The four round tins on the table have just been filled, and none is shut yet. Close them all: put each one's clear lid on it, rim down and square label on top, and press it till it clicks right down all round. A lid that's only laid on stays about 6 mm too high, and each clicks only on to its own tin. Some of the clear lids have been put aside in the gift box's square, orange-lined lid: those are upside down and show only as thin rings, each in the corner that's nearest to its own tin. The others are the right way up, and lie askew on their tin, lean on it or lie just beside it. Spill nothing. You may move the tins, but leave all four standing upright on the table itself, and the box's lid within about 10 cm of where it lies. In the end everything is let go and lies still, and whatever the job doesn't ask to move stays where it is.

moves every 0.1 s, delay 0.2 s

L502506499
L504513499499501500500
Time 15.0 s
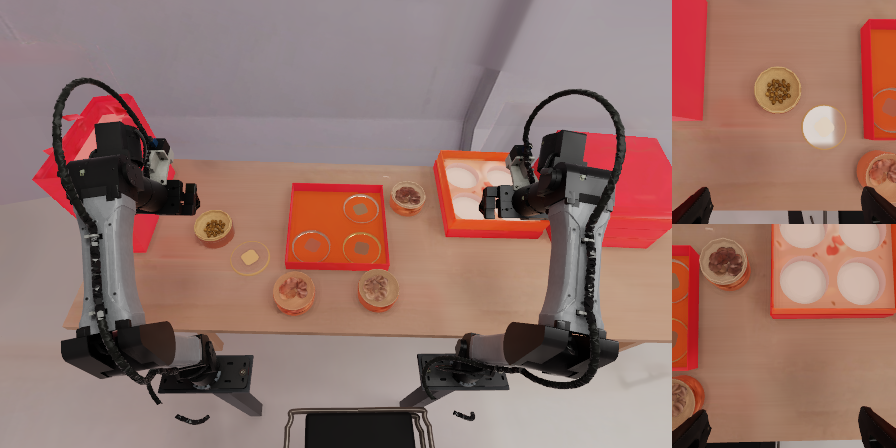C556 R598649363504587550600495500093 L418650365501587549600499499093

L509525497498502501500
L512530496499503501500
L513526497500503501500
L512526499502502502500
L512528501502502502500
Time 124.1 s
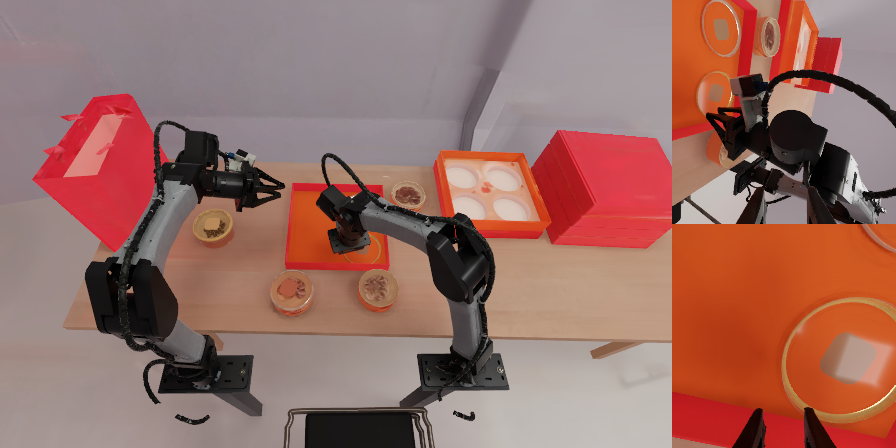C556 R515711372498598521596496529026 L475659380588541523538409517027

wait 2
R500505503
R499511506
R499511506
R499514506
R499514505
R499512505
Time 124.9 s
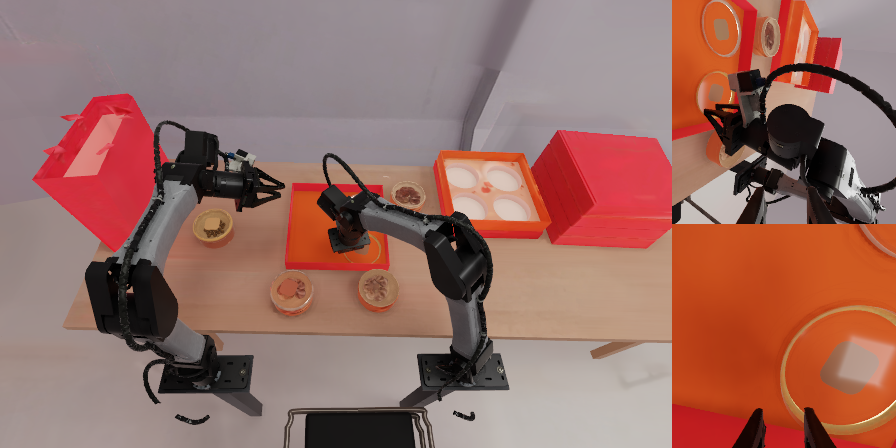C556 R515714374498598521596496528026 L475659380588541523538409517027

R499512503
R499511502
R499510502
R499510501
R499511501
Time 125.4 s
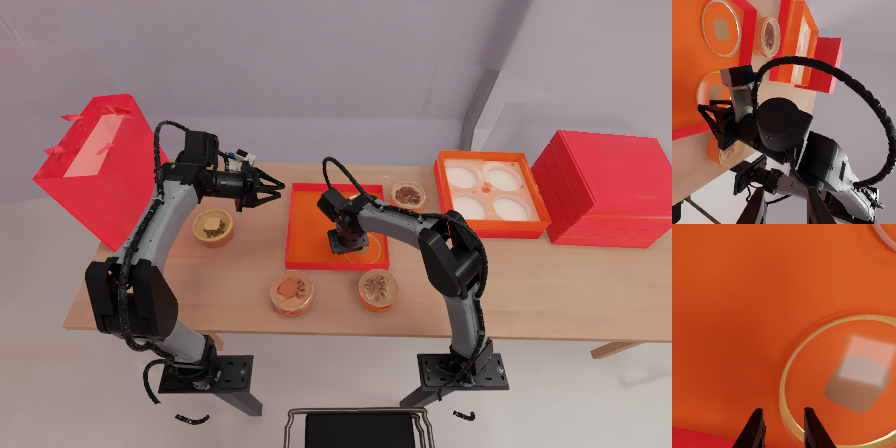C556 R515718375498598521596497527026 L475659380588541523538409517027

R500509500
R500507501
R500504501
R500503501
R500503500
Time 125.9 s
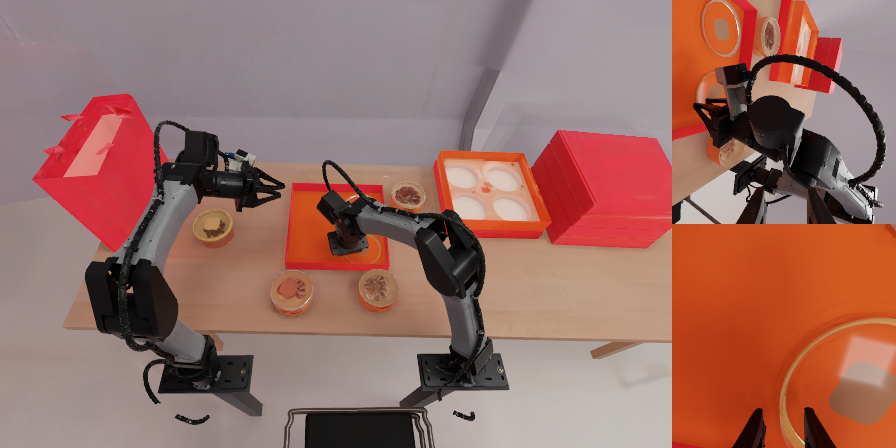C556 R515720375497598521596497527026 L475659380588541523538409517027

R500503500
R500503499
R500502499
R501502499
R500502499
R501502499
R501502499
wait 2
R500501500499499499494
R500501500499499499494
R500501500500499499488
R499499501500499500488
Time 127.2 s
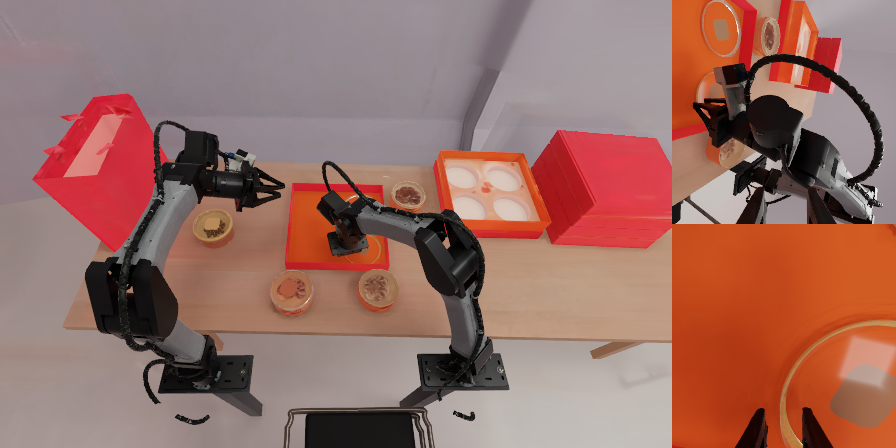C556 R515721375498598521596496527023 L475659380588541523538409517027

R499498501500500500490
R499498501500500500493
R499498501500500500495
R499498501
R499497501
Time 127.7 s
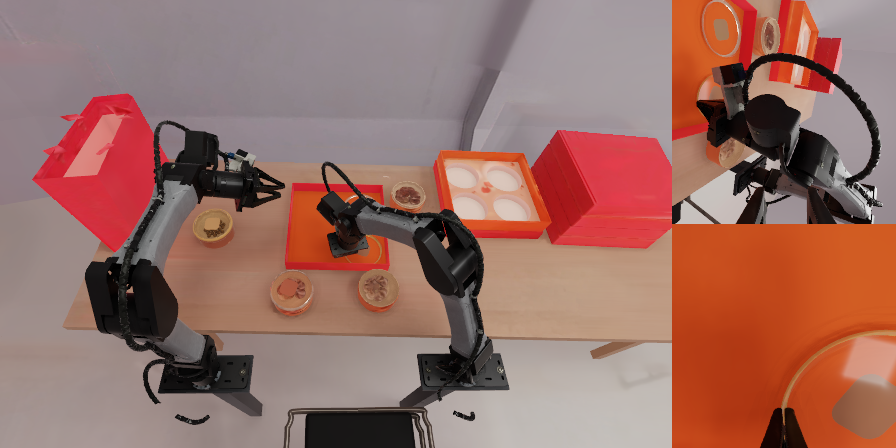C556 R515721375498598521596496528003 L475659380588541523538409517027

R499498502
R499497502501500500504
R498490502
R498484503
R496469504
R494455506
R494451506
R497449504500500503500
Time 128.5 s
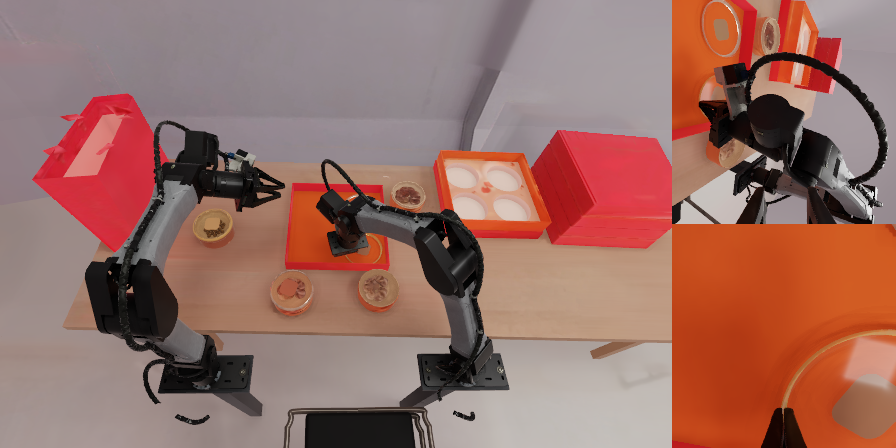C556 R514717376498598521596496528003 L475659380588541523538409517027

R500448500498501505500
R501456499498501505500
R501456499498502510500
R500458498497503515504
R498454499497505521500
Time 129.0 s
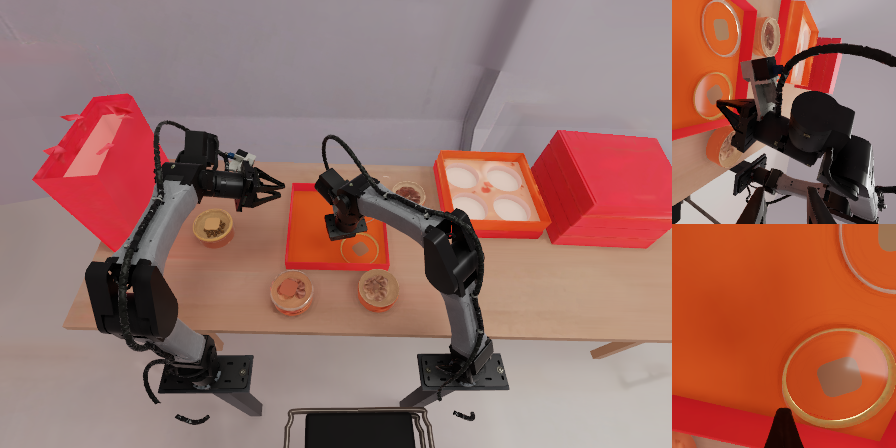C556 R513704379494598519597500526000 L475659380588541523538409517027

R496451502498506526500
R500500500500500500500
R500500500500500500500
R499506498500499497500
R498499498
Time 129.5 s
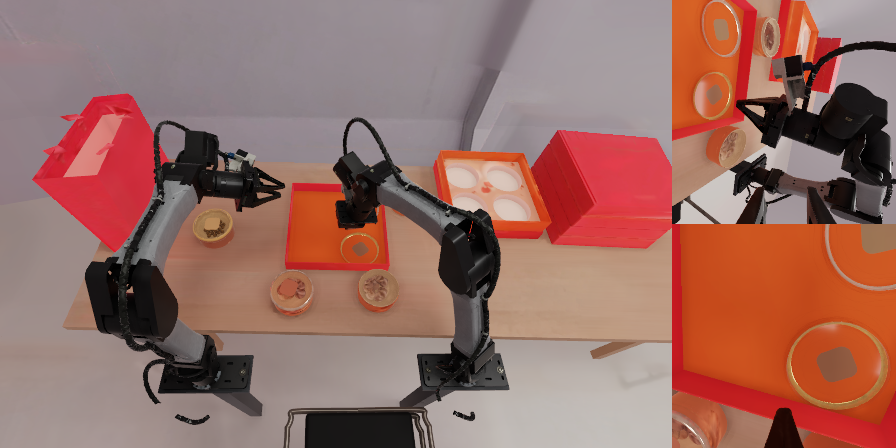C556 R515698380482597515597515520000 L475659380588541523538409517027

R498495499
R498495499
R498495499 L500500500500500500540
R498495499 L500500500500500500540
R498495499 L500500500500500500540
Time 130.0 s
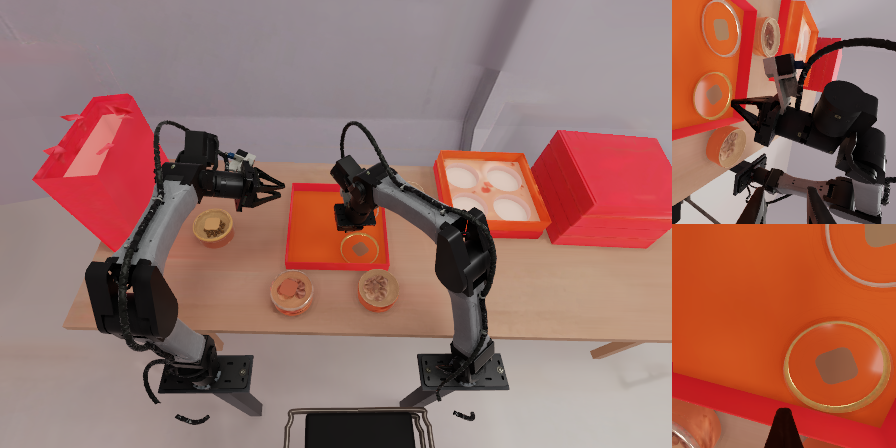C556 R515700380483598514597514520000 L475659380588541523538409517045

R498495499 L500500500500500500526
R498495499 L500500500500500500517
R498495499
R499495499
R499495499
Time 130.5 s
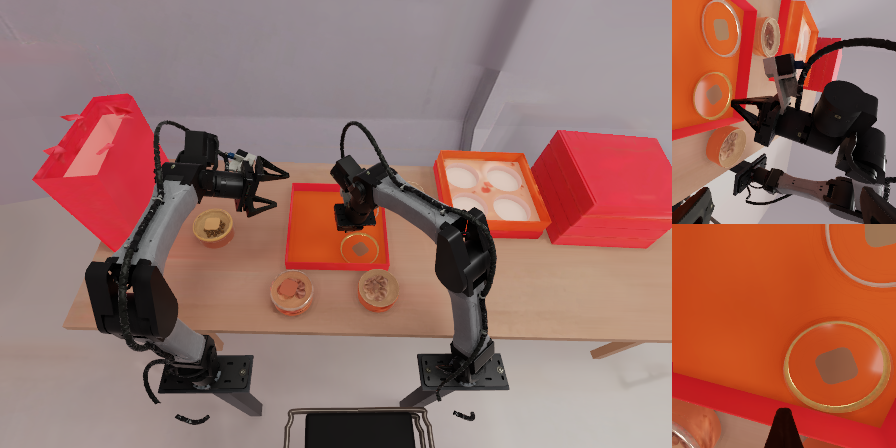C556 R515700380483598514597514520000 L475659380588541523538409517092

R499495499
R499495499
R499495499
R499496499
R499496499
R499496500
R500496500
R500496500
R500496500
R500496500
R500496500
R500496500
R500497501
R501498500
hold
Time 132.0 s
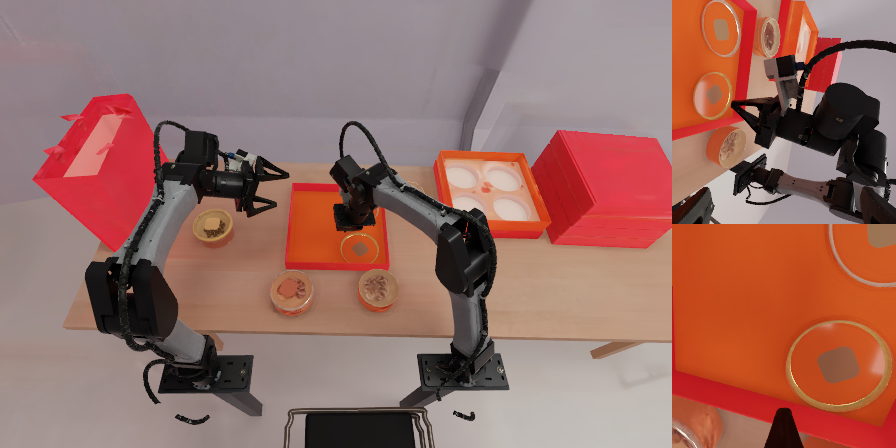C556 R514699379483597515597514521000 L475659380588541523538409517092

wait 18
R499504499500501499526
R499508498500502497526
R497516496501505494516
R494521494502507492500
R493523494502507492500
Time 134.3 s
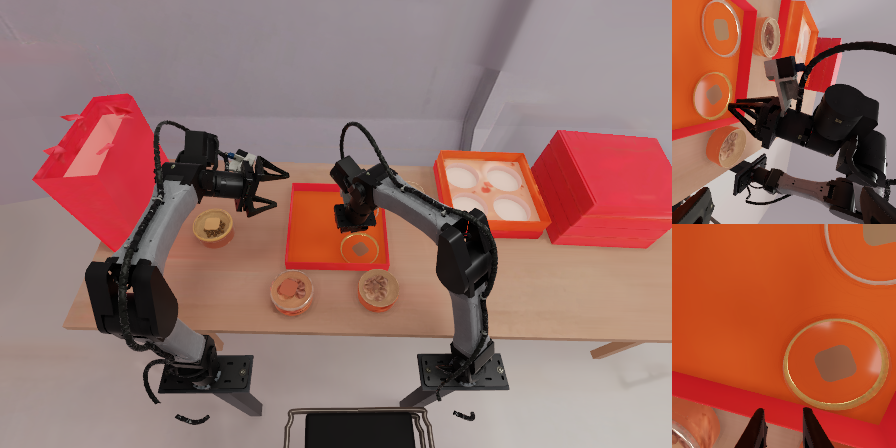C556 R515700379486598515597511519025 L475659380588541523538409517092

R494523497502507493500
R496522501502507494500
R497523502502507494500
R497524501501506494500
R497525500500505494500
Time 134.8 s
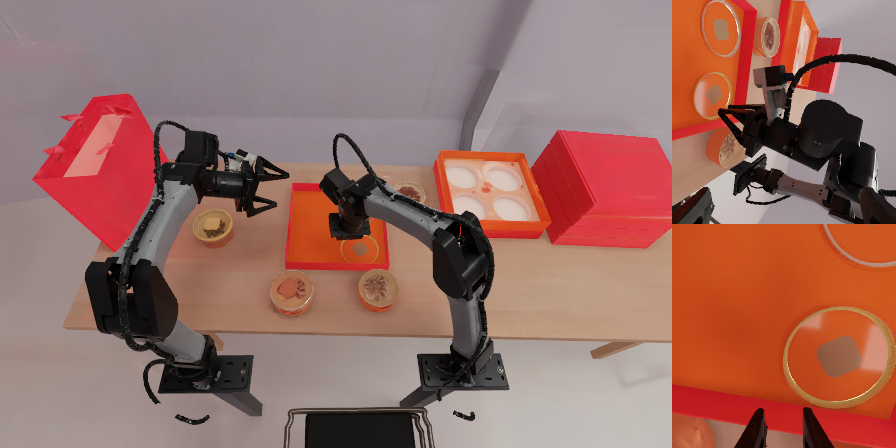C556 R514703376493598519599504514025 L475659380588541523538409517092

R497525499500505494500
R497525499500505494500
R497523499499504494500
R498520500499503495500
R499517501499502496500
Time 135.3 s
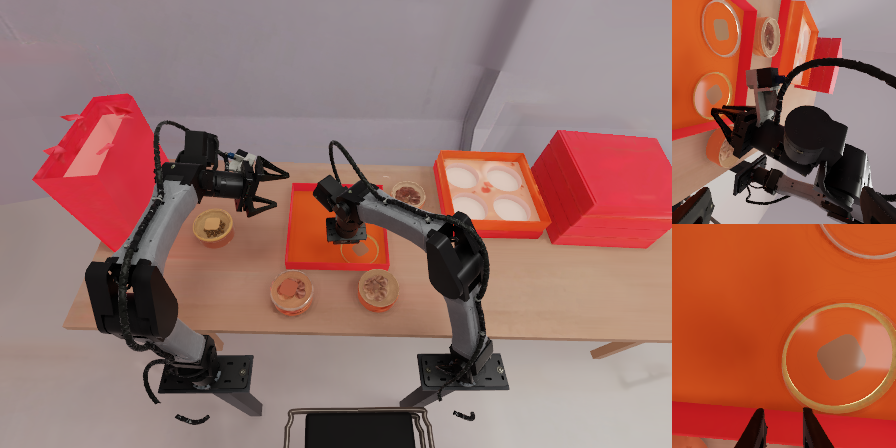C556 R513707375499598522600499509025 L475659380588541523538409517092

R499514502499502497500
R499513502
R498513502
R498513502
R497513502
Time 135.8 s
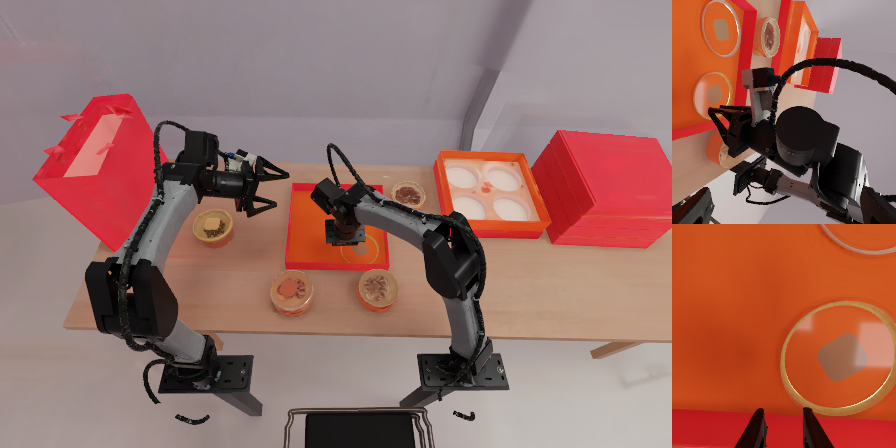C556 R513708375501598522600498508025 L475659380588541523538409517092

R497513502
R497513502
R497513502
R497513502
R497513502
R497511502
R497504502
R497498503
R497496503
R497496503
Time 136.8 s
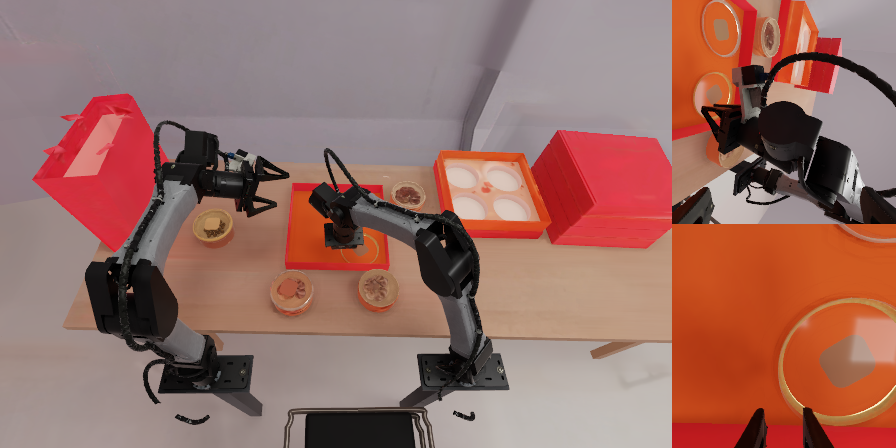C556 R513712374504598520600495507025 L475659380588541523538409517092

R497496503
R497496503
R498497503
R498497502
R498497502
R498497502
R498497502
R498497502
R498504504
R498511507
R499511506
R501514505
R502515505
R504515504
R505517501
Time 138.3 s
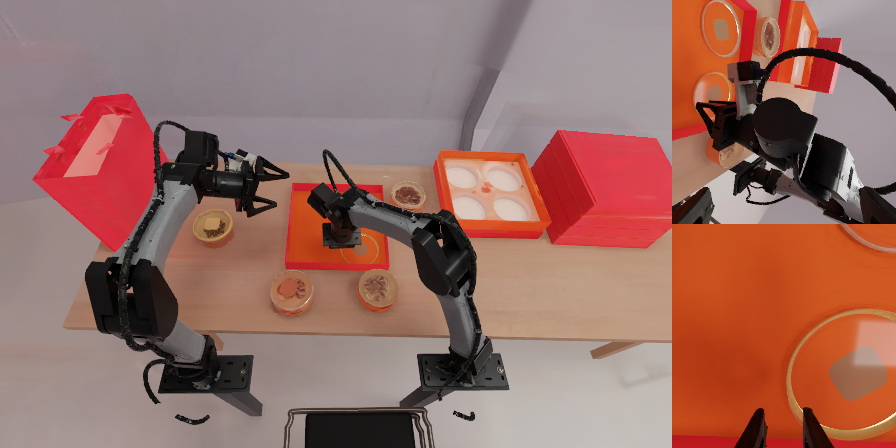C556 R511714376502598522600497507025 L475659380588541523538409517092

R506516500
R505514500
R505514500
R505515500
R506515499
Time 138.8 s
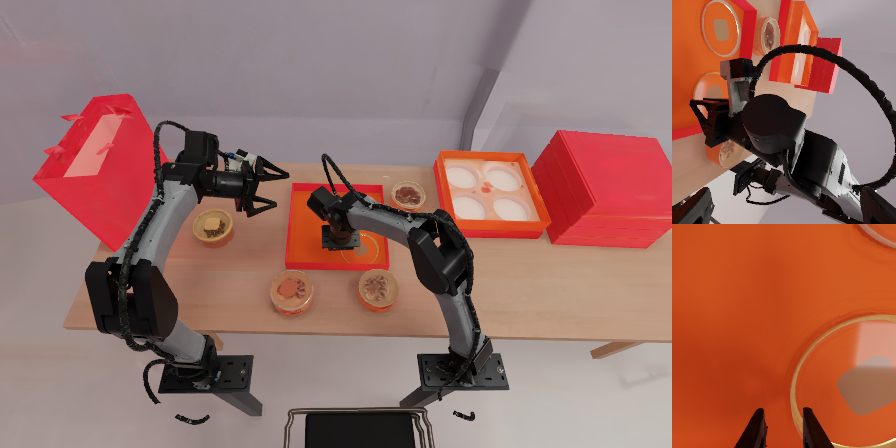C556 R511718377502598522600497507025 L475659380588541523538409517092

R506512499
R506509499
R506507499
R506507498
R506507498
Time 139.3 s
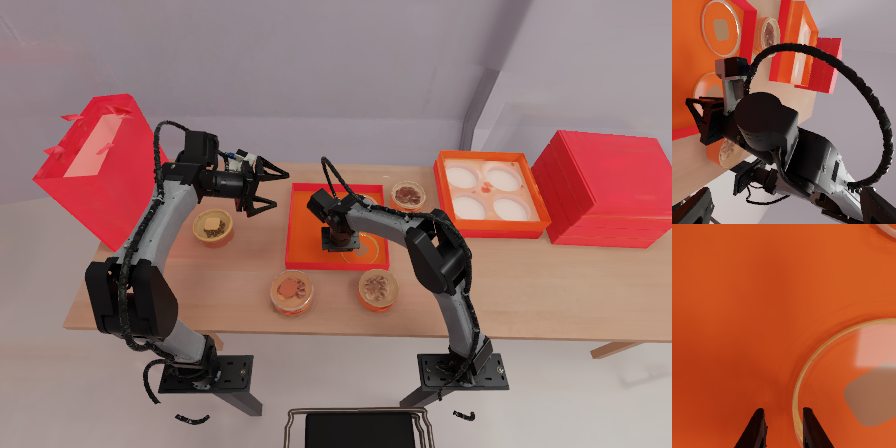C556 R510720377502598522600497507025 L475659380588541523538409517092

R507507498
R507506498
R507506498
R507507498
R507507498
R507507498
R507506498
R507506498
R505505498
R505504499
R505505499
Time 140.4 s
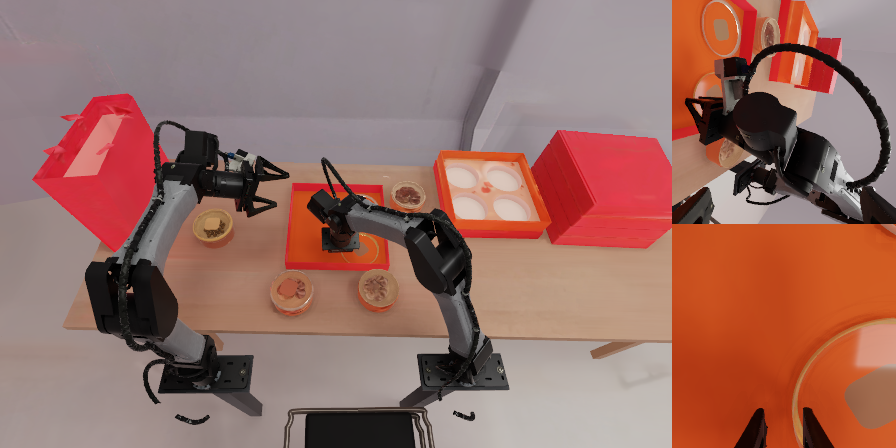C556 R511720377502598522600497507025 L475659380588541523538409517092

R505504499
R505504499
R505504499
R505504499
R505504499
R504504499
R503503500
R502502501
R502501501
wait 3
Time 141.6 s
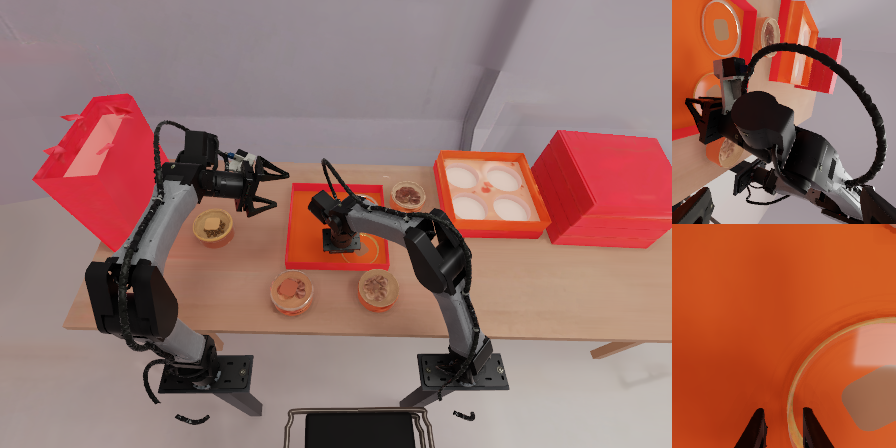C556 R512721376503598521600496508025 L475659380588541523538409517092

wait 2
R501500501
R502500502
R502500501500500501494
R501500501500500501494
R500500500500499501488
R499499500500499501489
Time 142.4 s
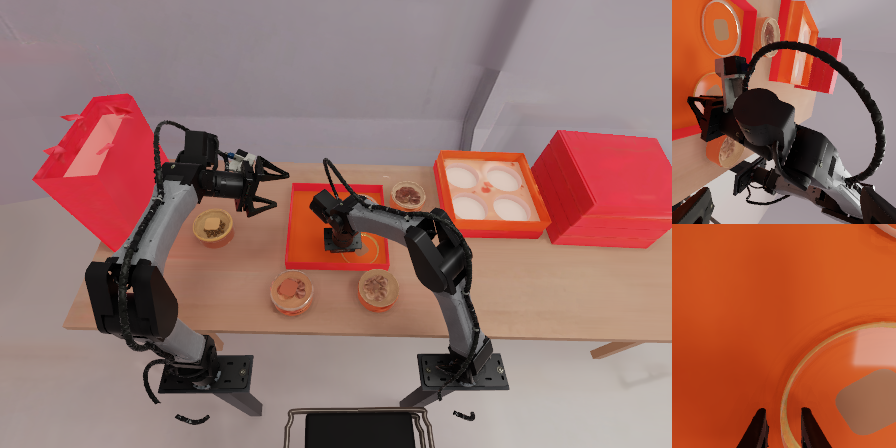C556 R513722377503598521600496507020 L475659380588541523538409517092

R498499499500500501491
R498499497500500501494
R498499498500500500495
R499499497
R499499497
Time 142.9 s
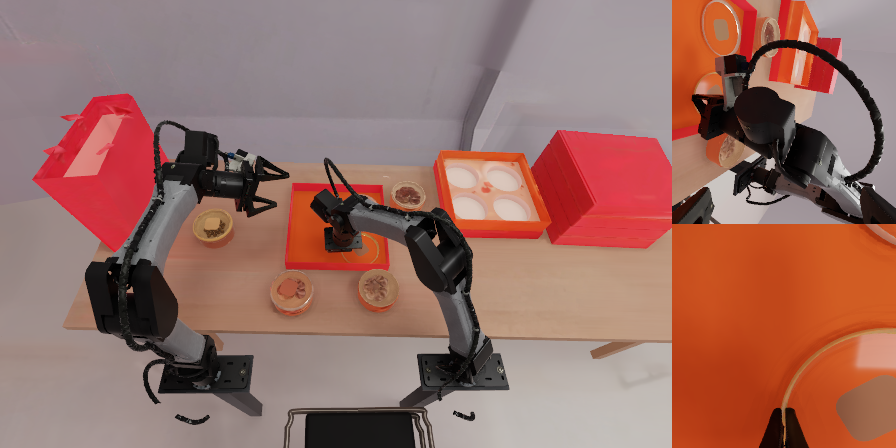C556 R512722378502598522600496508004 L475659380588541523538409517092

R499499497
R499499497499500500504
R499495498
R499491498
R498488498
R498484498
R497481500
R495478502
R494481502
R495484502
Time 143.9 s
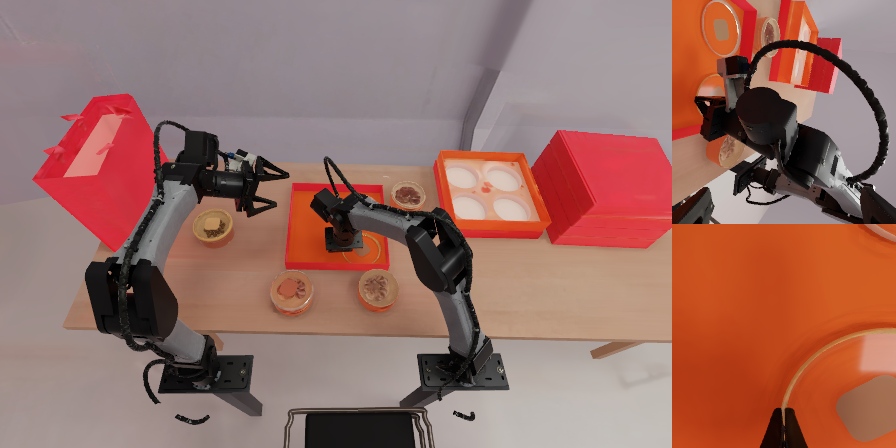C556 R513720377504598520600494508004 L475659380588541523538409517092

R495487501
R495487502
R495487502502500502500
R494487503502500503500
R494487503502500503500
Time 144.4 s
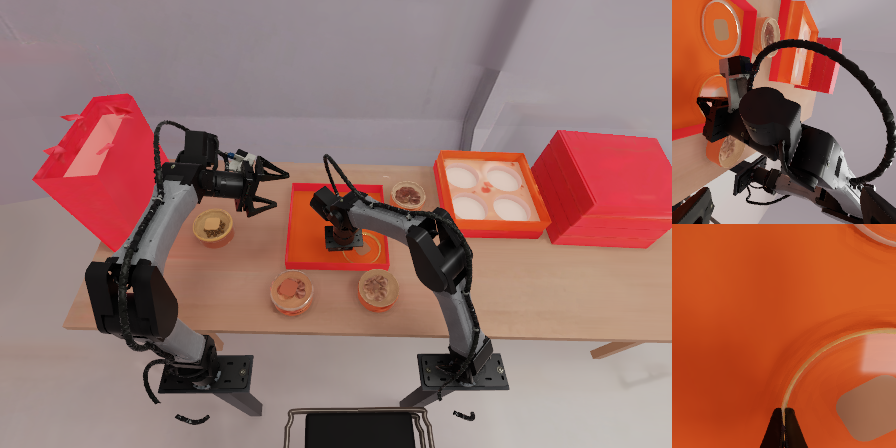C556 R513719377504598519600494508004 L475659380588541523538409517092

R494487503502500503500
R494487503502500503500
R494487503502500503500
R494487502502500502500
R495489502
R497492500
R500494500
R500494500
R499494500
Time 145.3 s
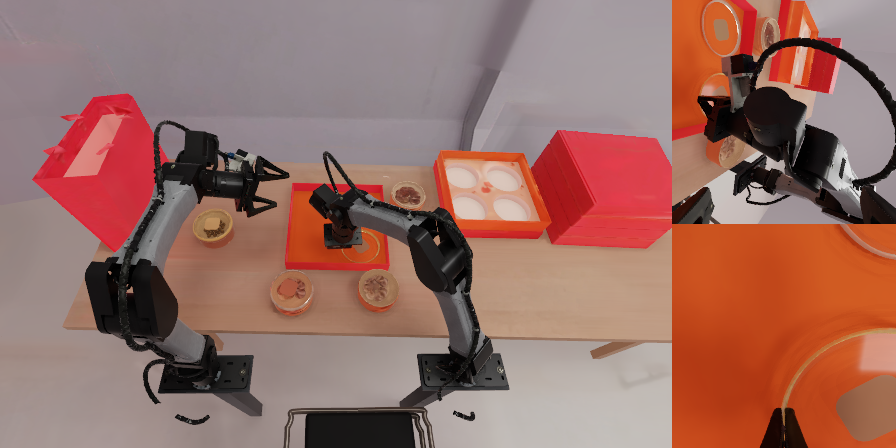C556 R512718378503598520600495508004 L475659380588541523538409517092

R499494500
R499494500
R499494500
R499494500
R499494500
R499494500
R499494500
R499494500
R499495501
R499497501
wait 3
R499492501
R498485502
R497472503
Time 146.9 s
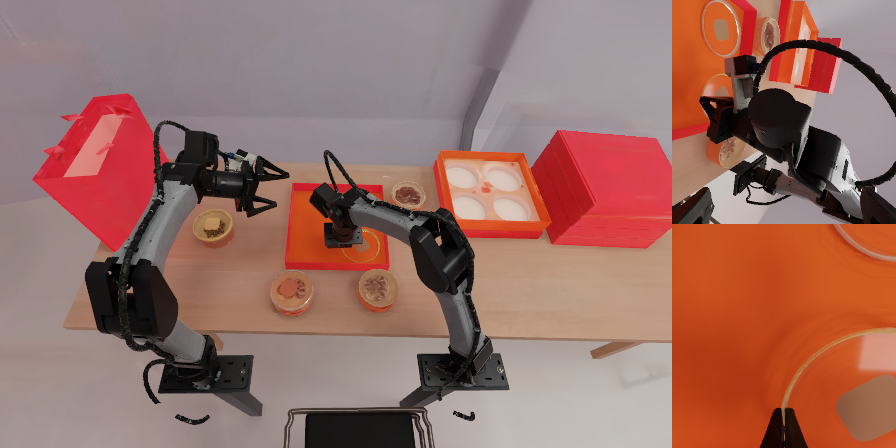C556 R512716378503598521600495508004 L475659380588541523538409517092

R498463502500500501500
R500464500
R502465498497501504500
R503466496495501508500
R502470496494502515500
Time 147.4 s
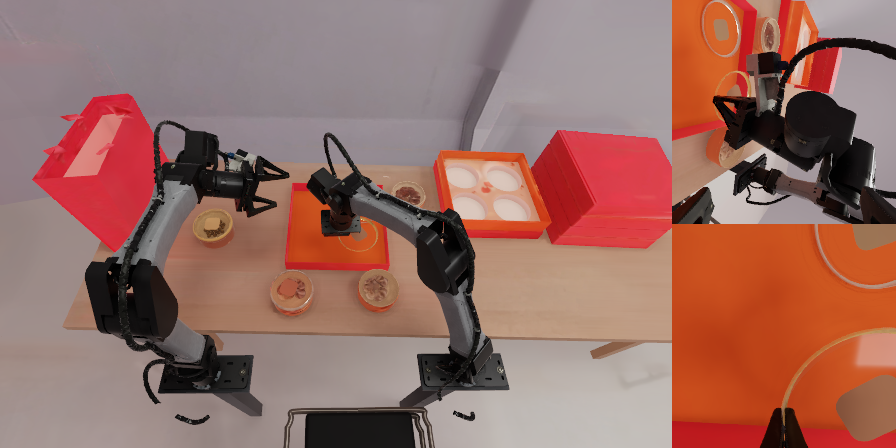C556 R510703381500597524600499508003 L475659380588541523538409517092

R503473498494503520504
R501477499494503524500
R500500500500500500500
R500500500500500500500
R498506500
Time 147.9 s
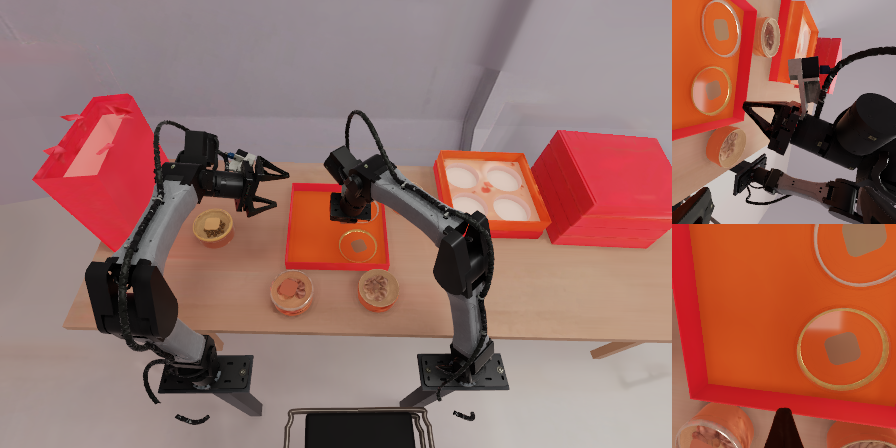C556 R512690381483596521599517503000 L475659380588541523538409517092

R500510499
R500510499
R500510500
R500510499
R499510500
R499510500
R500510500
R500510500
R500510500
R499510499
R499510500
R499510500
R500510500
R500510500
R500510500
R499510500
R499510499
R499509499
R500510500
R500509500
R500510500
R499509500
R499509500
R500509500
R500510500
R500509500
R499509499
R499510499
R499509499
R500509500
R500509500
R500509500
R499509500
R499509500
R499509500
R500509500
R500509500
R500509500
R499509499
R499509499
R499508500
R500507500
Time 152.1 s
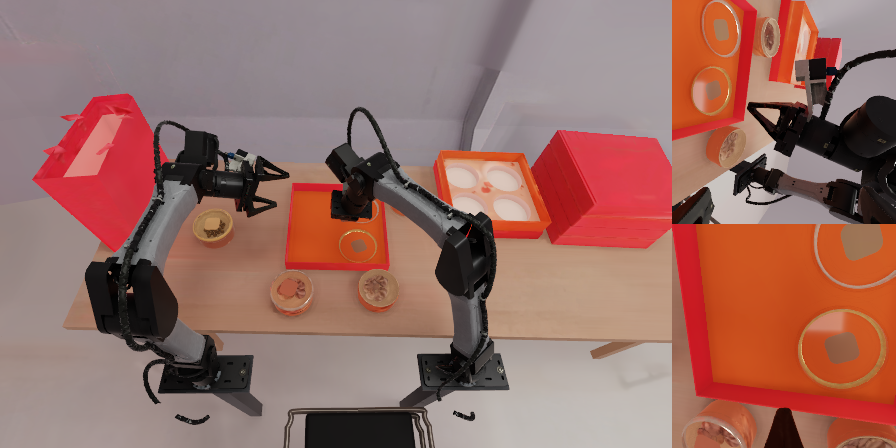C556 R512688381483596522599517503000 L475659380588541523538409517092

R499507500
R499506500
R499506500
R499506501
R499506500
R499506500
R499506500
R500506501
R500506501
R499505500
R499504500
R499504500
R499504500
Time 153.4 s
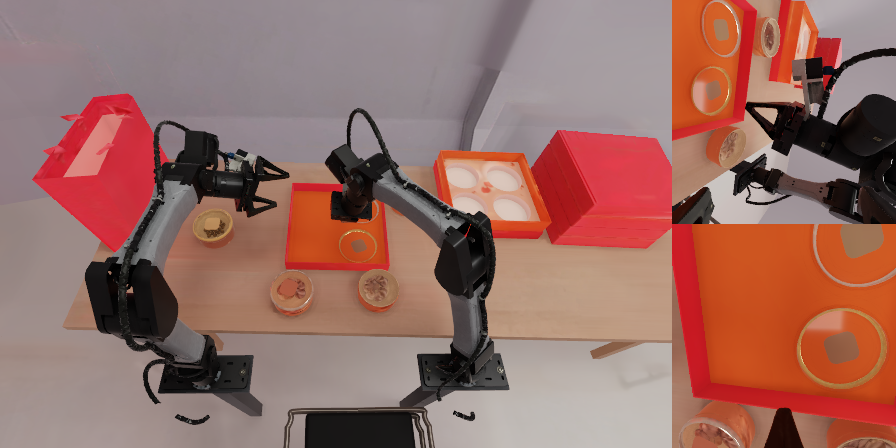C556 R512689381484596521599516503000 L475659380588541523538409517092

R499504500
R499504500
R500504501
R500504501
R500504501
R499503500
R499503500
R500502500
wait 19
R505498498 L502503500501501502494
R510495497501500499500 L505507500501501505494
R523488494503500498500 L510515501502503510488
